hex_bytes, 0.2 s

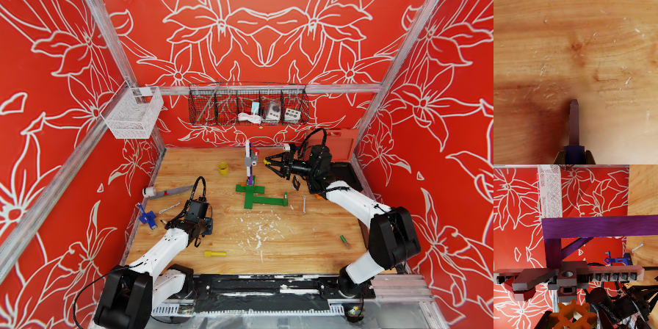R 78 576 505, -96 5 27, 4 100 -2, 32. L -197 843 375, 1 88 47, 100 1 -5, 15. Camera 881, -1 76 65, 100 1 0

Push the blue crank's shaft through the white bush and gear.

800800800800800800FFF800800800800800800FFF
